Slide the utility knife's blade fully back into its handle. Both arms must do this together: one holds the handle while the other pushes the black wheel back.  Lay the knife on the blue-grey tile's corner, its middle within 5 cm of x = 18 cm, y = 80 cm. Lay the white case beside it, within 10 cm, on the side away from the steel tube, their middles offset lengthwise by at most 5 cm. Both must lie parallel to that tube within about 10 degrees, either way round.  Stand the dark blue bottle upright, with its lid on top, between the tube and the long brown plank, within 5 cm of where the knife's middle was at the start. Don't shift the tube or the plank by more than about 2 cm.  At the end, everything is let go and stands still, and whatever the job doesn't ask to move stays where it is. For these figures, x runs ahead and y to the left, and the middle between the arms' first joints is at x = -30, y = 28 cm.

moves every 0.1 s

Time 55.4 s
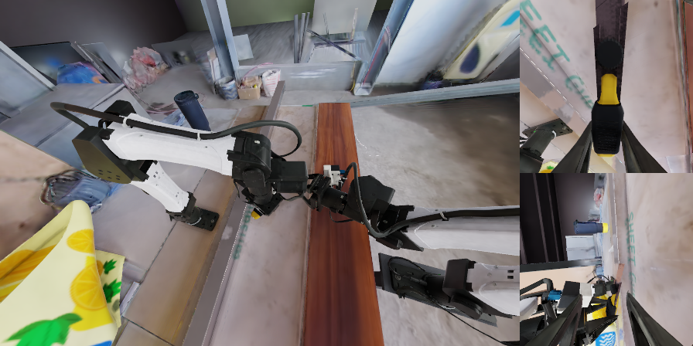C554 R516603311424522561517598487057 L488611296496600505574506433032

R495507508 L509476506500507492490
R496507507 L510476505500506492490
R497508508 L510476505500505491490
R497509508 L510476506500505491490
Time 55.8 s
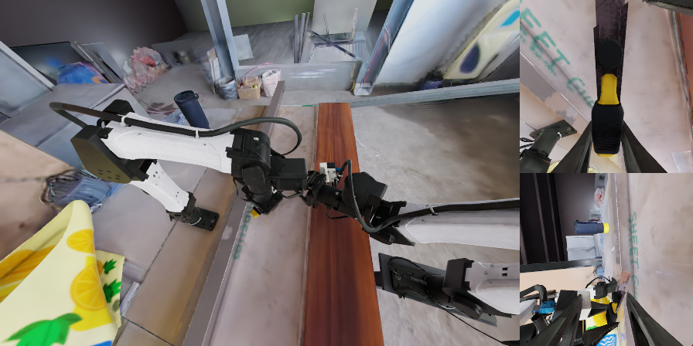C554 R513603314423522561517598487057 L488610297496600505569506428032

R497509507 L509476506501505492490
R499509504 L509477505501503492490
R500509502499498498500 L511478504501502491490
R501508501499498498500 L511479504501501491490
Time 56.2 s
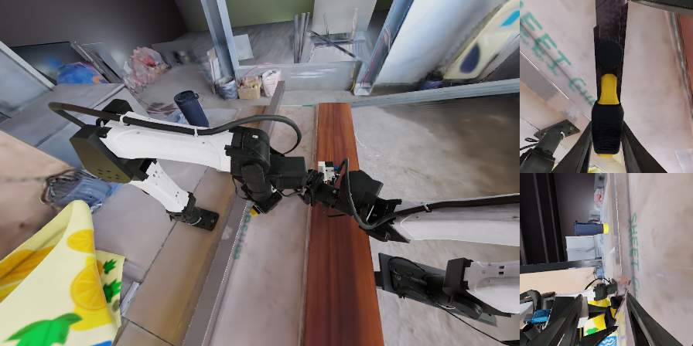C554 R512603315424522561517598486057 L488609297496600505568506427032

R501508501 L510479505501501491490
R501508501 L510479505501501491490
R502508501 L508482504501501493490
R502507500 L504490503501500496490
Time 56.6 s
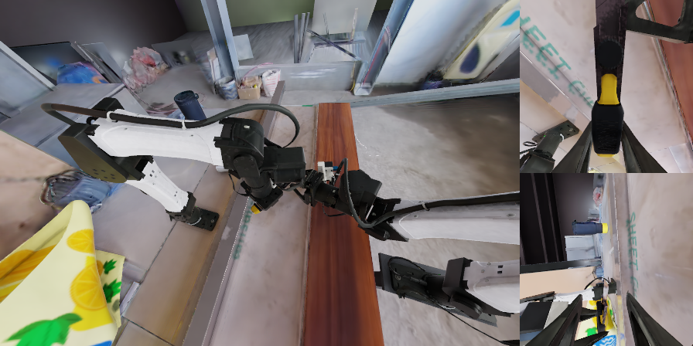C554 R512604315423523560518597486057 L490604298503600504567501426032

R501504499 L502498503
R501503499 L500501503
R501503500 L499501502
R502503500
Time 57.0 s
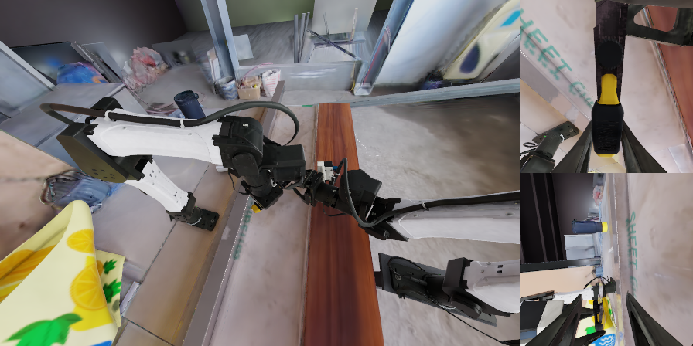C554 R512604315423523559518597486057 L490604298504600505567501426032

R501503500
R501502499
R501502499
R501502499
R501502500
R501502499
R501502499
hold
R501502499
hold
hold
R501502499
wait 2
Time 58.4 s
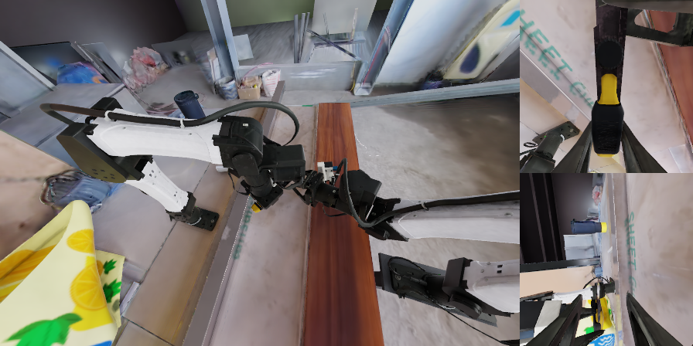C554 R512605315423523559519597486057 L490604299504600505567501426032

hold
hold
hold
R500499500500500500466
R500499500500500500466
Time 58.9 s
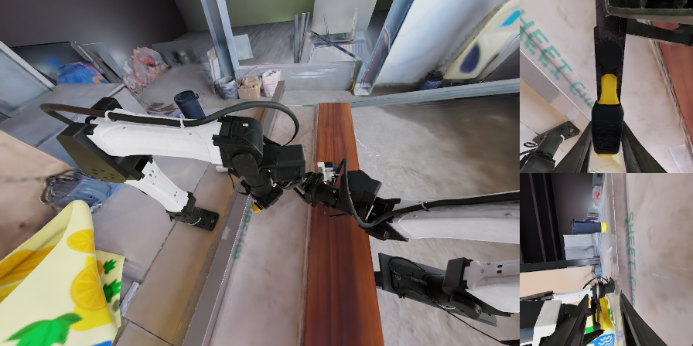C554 R513605315423524559519597486032 L490604299504600505567501426032

R500499500500500500484
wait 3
R497500498
R495500497
R492500494
R489500491
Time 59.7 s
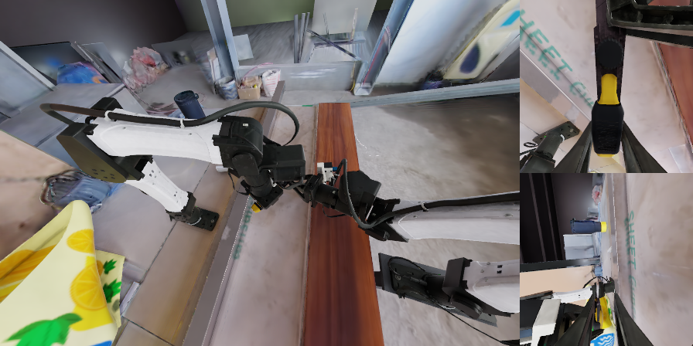C554 R512605315423524559519597486024 L490604299504600505567501426032

R486500490
R486500491
R484499489
R481498487
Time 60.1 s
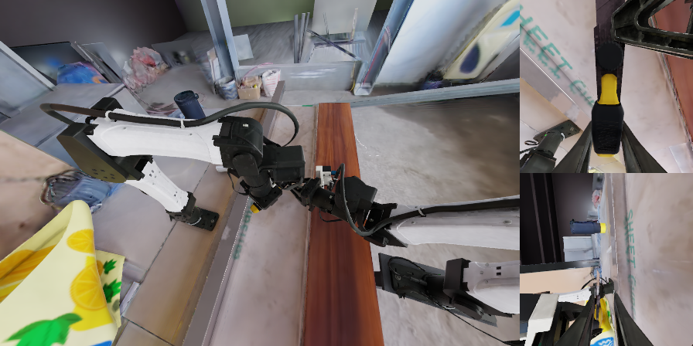C554 R510606312425524562520597486023 L489604298502600504567502426032

R478497485 L502500501
R476497484499497502500 L502499502
R475497483499496502500 L503499502
R474496482499496502500 L503499502
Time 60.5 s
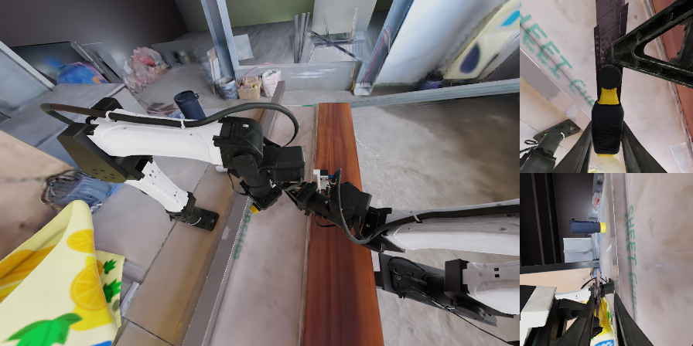C554 R507606310426524563520597486023 L489604298502600504567502426032

R474496482499496502500 L503499502
R474497481499495502500 L503499502
R477497484499495502500 L503499502
R481498487499495502500 L503499501
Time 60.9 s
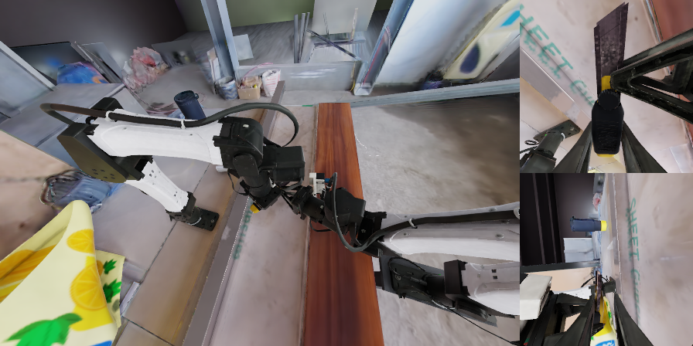C554 R504606307427523564519597486023 L489604298502600505567502426032

R492498497499495501540 L502499500
R501498505499494501540 L502499500
R506493505499494502529
R511490504500496502511 L497499497
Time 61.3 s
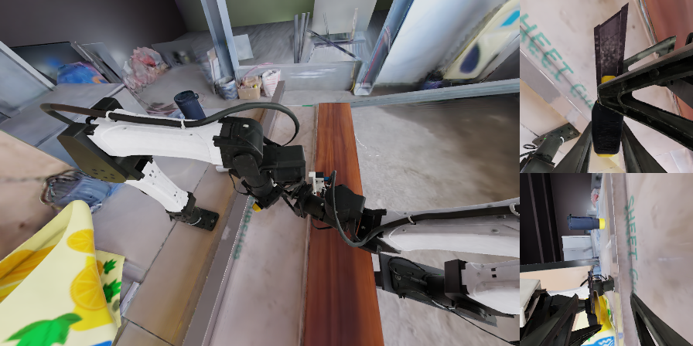C554 R505607308425525561520597485070 L491604299505600507567502426032

R517487494501497502505 L497499497
R519484487501497502500 L497499496
R517485487 L499499497
R519478485 L500499497
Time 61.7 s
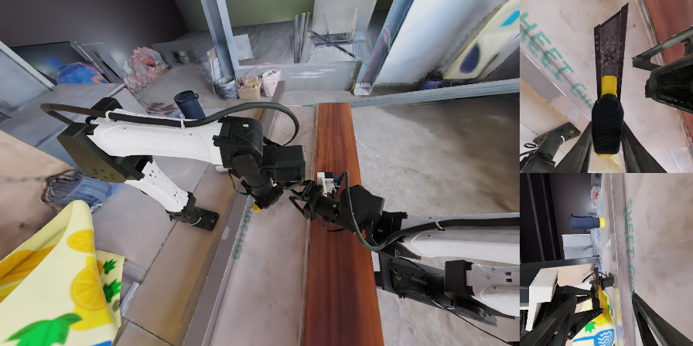C554 R510605305424525559520597485072 L490604299504600507567502426032

R523472483 L500500497
R516473487502500503500 L500500498
R506478494503500504500
R501494498
